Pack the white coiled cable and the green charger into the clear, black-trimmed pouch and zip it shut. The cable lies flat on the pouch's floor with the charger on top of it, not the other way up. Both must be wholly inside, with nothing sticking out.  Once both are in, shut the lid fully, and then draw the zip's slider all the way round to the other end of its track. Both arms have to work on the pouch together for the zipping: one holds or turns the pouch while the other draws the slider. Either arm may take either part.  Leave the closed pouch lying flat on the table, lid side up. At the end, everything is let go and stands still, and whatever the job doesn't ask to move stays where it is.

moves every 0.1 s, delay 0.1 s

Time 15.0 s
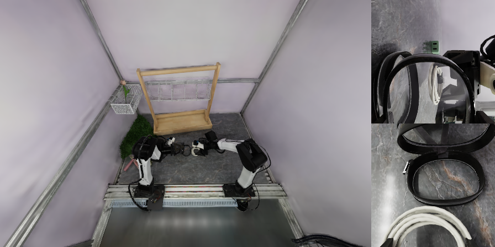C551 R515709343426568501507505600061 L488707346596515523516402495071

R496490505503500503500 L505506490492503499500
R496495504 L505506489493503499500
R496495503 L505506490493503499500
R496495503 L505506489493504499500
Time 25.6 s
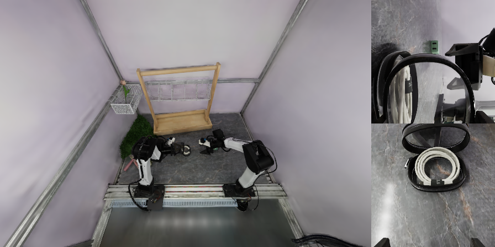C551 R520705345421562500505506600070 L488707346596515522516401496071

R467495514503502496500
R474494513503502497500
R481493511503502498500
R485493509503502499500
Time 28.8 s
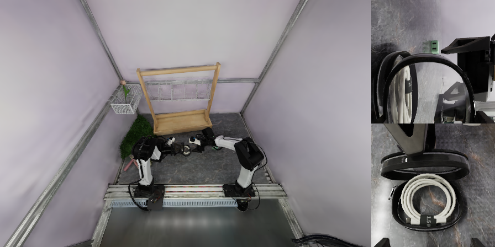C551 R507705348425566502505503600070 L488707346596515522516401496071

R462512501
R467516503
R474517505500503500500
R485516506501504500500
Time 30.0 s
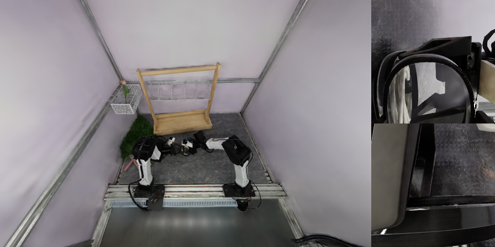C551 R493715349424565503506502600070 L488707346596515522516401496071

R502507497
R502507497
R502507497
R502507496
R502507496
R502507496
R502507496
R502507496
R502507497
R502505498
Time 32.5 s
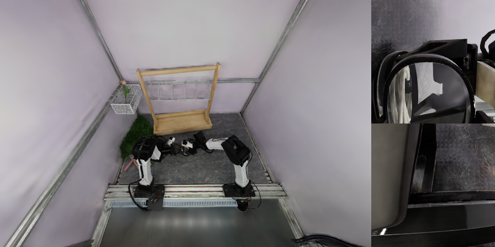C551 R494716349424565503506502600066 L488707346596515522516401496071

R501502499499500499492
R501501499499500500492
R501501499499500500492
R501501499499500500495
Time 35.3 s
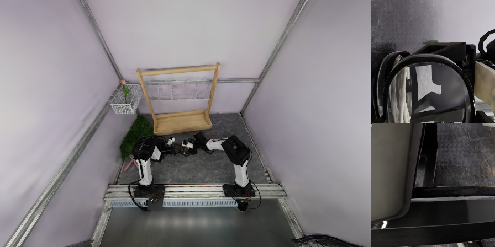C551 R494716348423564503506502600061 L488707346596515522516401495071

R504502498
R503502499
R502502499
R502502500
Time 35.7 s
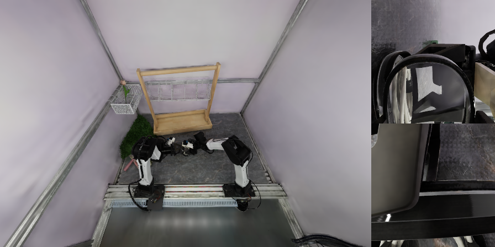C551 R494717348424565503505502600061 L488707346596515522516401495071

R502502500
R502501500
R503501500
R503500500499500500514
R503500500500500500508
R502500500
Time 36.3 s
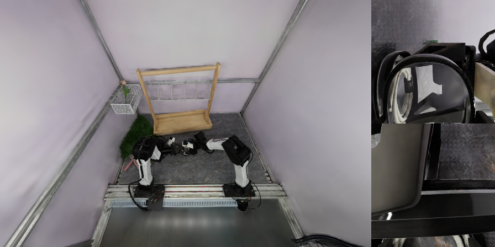C551 R495716347424565502505502600071 L489707346596515522516401495071

R502501501
R502500502
R502500502
R501500502
R501500502
R501500502
R501500502
R501500502
R501500502
R501500502
R501500502
R501500502
R501500502
R501500502
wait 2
R502494501
R503488501
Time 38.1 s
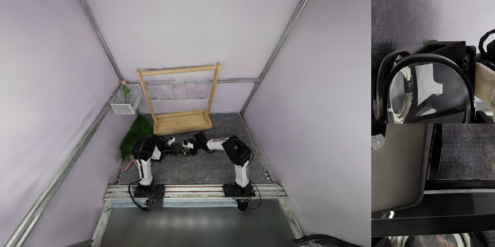C551 R495716347424565502505503600070 L489707346596515522516401495071

R509479501
R512471501
R523466502
R531463502502499504500
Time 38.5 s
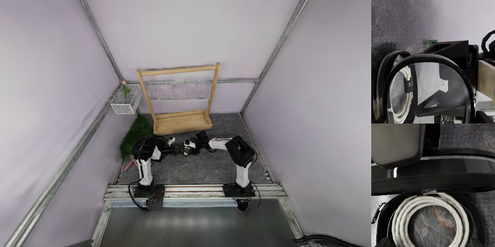C551 R501714347428569502507505600070 L489707346596515522516401495071

R544465502503500508500
R551469500503501511500
R558474499504502514500
R560475501506504517500
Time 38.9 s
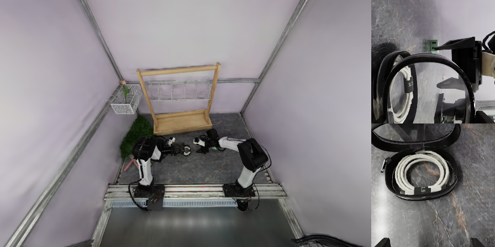C551 R525709348428569508517506598070 L489707346596515522516401495071

R561475503508504519500
R561474504509504520500
R558474506511503519500
R555474504511503519500
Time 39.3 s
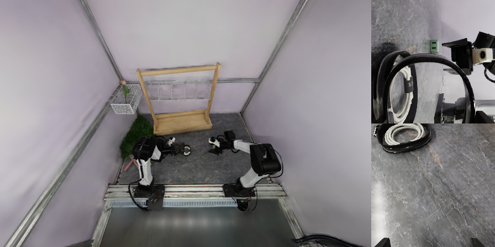C551 R548708349424563519530507595070 L489707346596515522516401495071

R544475502511501517500
R534477502510499516500
R522480504509498514500
R516482507508497512500
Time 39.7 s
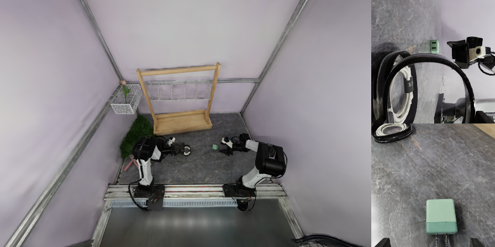C551 R569705348420553529538506592070 L489707346596515522516401495071

R509482507508498510500
R506483509507498509500
R500484509507498508500
R497486510506498508500
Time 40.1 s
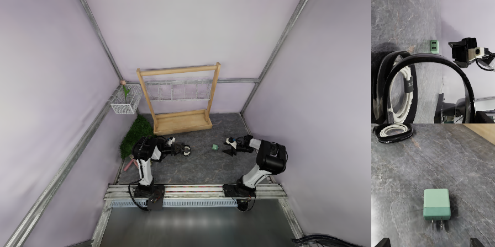C551 R573704348418550529537505593070 L489707346596515522516401495071

R495486510505499507500
R495487511505500507500
R496487513505500507500
R496487513505500506500
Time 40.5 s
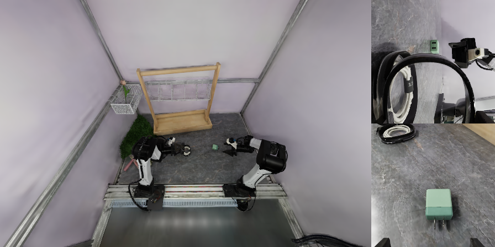C551 R573704347418549528536505593070 L489707346596515522516401495071

R496487513505500506500
R496487513505500506500
R496487513505500506500
R496487513505500506500
R496487513505500506500
R496487513505500506500
R496489511504500506500
R497492507503500505500
R498496504502500503500
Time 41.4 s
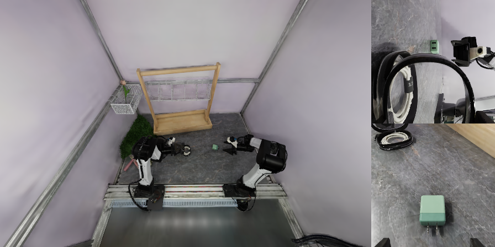C551 R573701349416545530536504593069 L489707346596515522516401495071

R498497503
R499498503
R499498503
R499498503
R499498503
R499498503
R499498502
R499499502
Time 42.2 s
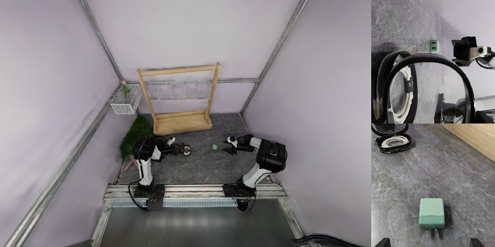C551 R573701350416544531536504593069 L489707346596515522516401495071

R499499502
hold
R495503503
R491506504
R484512505
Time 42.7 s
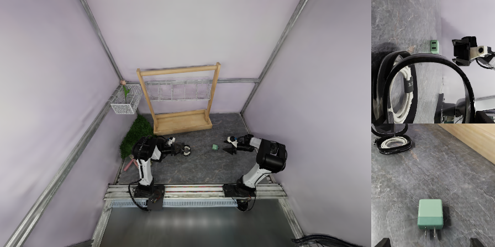C551 R572701351416544531536502593069 L489707346596515522516401495071

R479517505
R476522507
R476524511
R480524512
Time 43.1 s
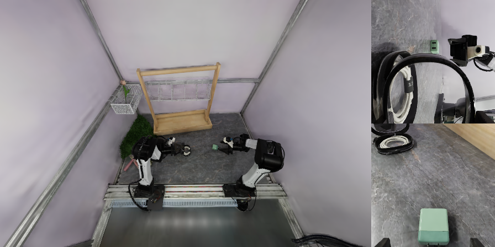C551 R564706352414543529534504594069 L489707346596515522516401495071

R484522512
R491519511502502499500
R495518509502502498500
R497516506501502498500
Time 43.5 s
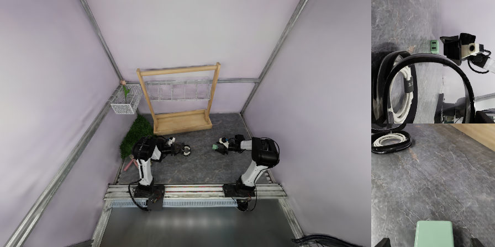C551 R560712354414542529534505594069 L489707346596515522516401495071

R497514503501502498500
R498512501501501497500
R499511501500501497500
R500509500500501497500
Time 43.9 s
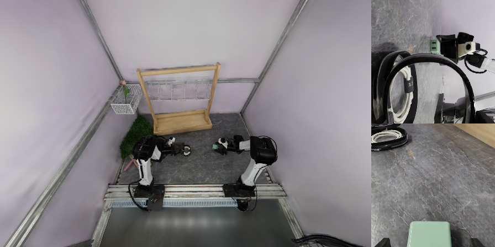C551 R559714355414541530534504594069 L489707346596515522516401495071

R500508500500501497500
R500506500500501497500
R500507499500501497500
R500507499499501497500
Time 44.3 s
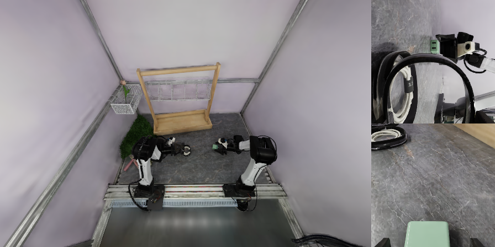C551 R559715355414541530535504594069 L489707346596515522516401495071

R500507498499501497500
R500507498499501497500
R500507498499501497500
R500507498499501497500
R500507498499501497500
R500507498499501497500
R500506498
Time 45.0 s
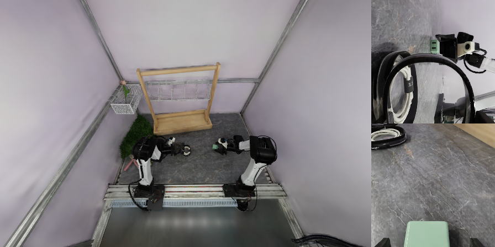C551 R559715355414542530535504594069 L489707346596515522516401495071

R500504499
R500502500
hold
hold
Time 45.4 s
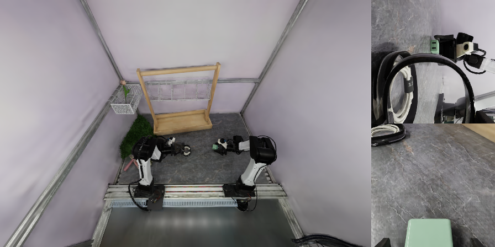C551 R559716355415543530535504593069 L489707346596515522516401495071

hold
R500501500500500500495
R500501500500500500495
R500500500500500500490
R500500500500500500490
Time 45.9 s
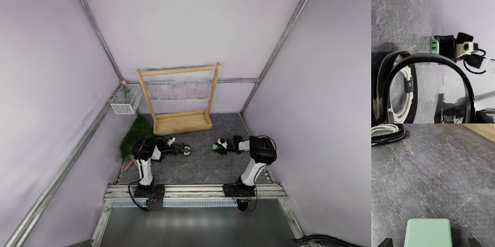C551 R559716355415543531535503593062 L489707346596515522516401495071

R500500500500500500490
R500501500500500500490
R500501500500500500490
R500501500500500500490
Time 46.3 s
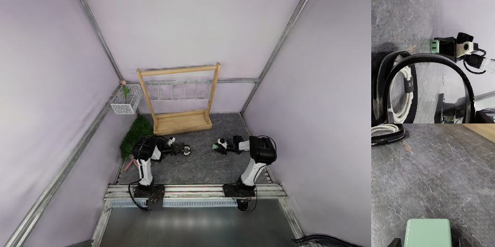C551 R559716355415543531536503593048 L489707346596515522516401495071

R500501499500500500490
R500501499500500500490
R500501499500500500490
R500501499500500500495
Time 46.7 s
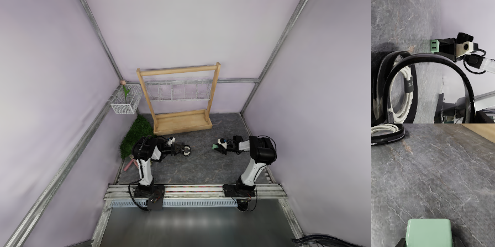C551 R559716355415543531536503593039 L489707346596515522516401495071

R500501499500500500495
R499491500500500500495
R498480500500500500505
R492463499500502500500
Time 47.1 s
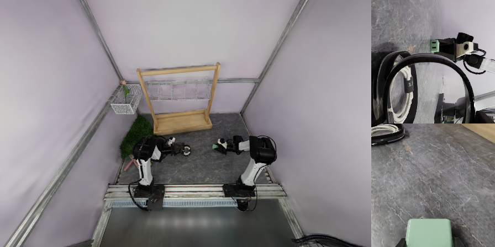C551 R559716355415544531536504593039 L489707346596515522516401495071

R486445499501503500500
R463452490501512500500
R445468480499520501500
R432488473498528502500
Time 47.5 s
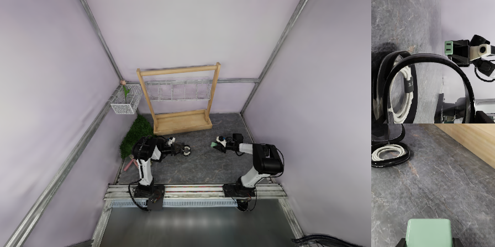C551 R547705347417546533538503592039 L489707346596515522516401495071

R434489488502535502500
R443481506507540504500
R449473515510543506500
R463470521511541508500
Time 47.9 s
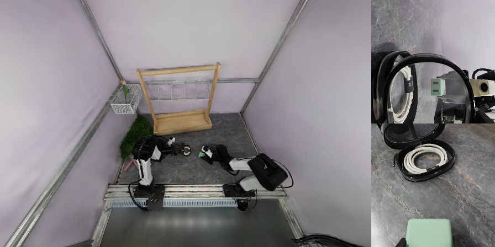C551 R522709333428553544554504584039 L489707346596515522516401495071

R472475521509537508500
R481475524509532508500
R484473523509527508500
R487474519508520508500
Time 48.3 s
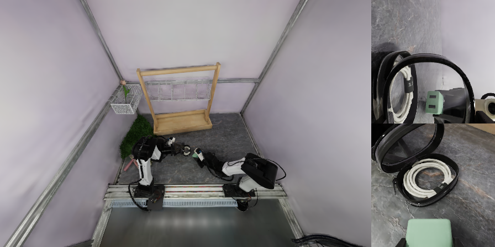C551 R513709332441552562573500569039 L489707346596515522516401495071

R490476516507516508500
R494479515506512507500
R496481513506509506500
R496481513505506506500
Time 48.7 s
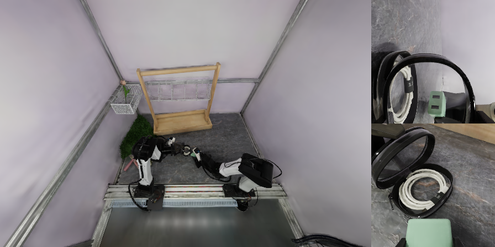C551 R512708333447550568579500561039 L489707346596515522516401495071

R495481512505505506500
R494481511505504506500
R494481511505503506500
R493481511505503506500
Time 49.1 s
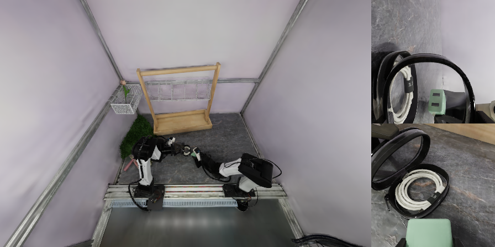C551 R513708334448550569580500560039 L489707346596515522516401495071

R493481511505503505500
R493481511505503506500
R494480511505503506500
R494481510505503505500
R494481510505503505500
R494481510505503505500
R494481510505503505500
R494481510505503505500
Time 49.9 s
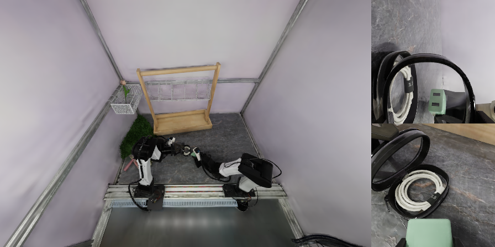C551 R512707334448549570580500560039 L489707346596515522516401495071

R495483509505502505500
R497487506504501504500
R498490504503501503500
R499492503502501503500
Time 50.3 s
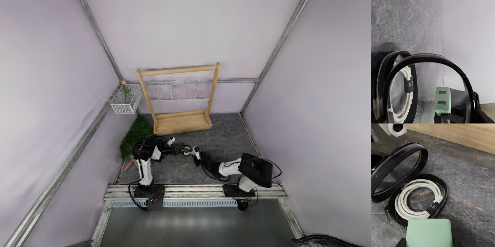C551 R511705336448547572581501559039 L489707346596515522516401495071

R499493503502500502500
R498493502502500503500
R498492502502500503500
R498493502502500503500
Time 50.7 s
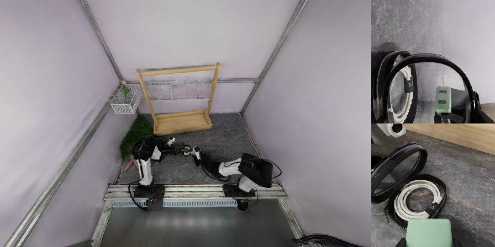C551 R511705336448546572581501558039 L489707346596515522516401495071

R498493502
R499494502
R499494502
R499494502
R499494502
R499494502
R491496509
R484498515
R472502525
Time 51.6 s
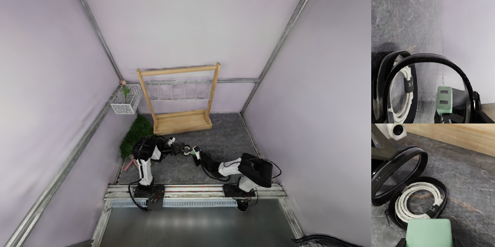C551 R509705337448545572581501558039 L489707346596515522516401495071

R465505530
R467507530
R471508525
R482512515
